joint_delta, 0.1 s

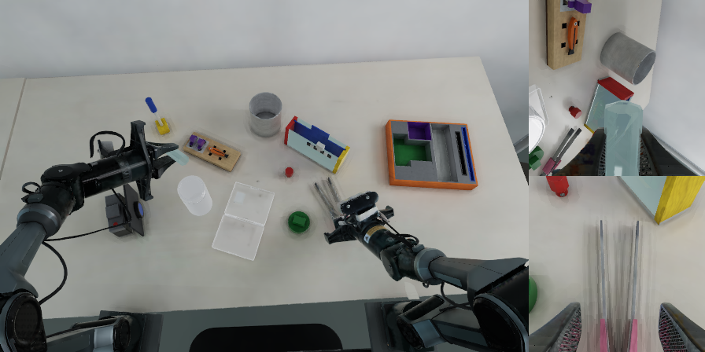R joints 24 86 -8 5 -26 -2, 248 -204 52, 65 25 -72, 35 -94 0, 54. L joints 11 88 -45 -78 46 -4, 353 181 197, 54 -65 -54, 63 -12 77, 22. Camera 10 -5 860, 39 -1 -92, -5 -100 -1

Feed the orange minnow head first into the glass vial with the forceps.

R494567514475415523501 L500500500500500500478
